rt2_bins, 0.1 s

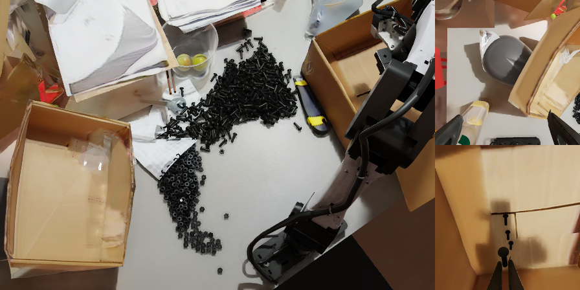R 161 -559 119, 4 0 -100, -26 -97 -1, 5. L 269 274 304, 43 -2 -90, -1 -100 2, 92. Camera -14 -18 932, 29 -19 -94, -55 -84 0

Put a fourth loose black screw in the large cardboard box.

0 127 122 118 128 128 128 255 128 128 128 128 128 128 0
